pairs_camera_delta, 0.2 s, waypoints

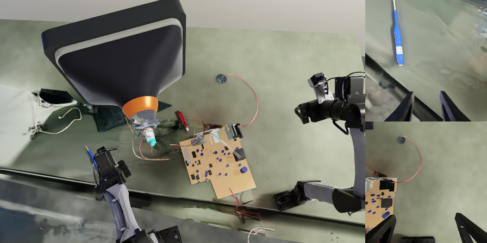R 444 -52 917, -14 -13 98, 95 -29 9, 92. L -264 200 1061, -18 2 98, 84 -51 17, 42. Camera 1156, 0 -35 -94

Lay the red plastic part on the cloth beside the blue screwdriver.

L: position x=+73 y=+31 z=-20 rotation rx=-0.2 ry=-1.5 rz=+0.1 grip=+1
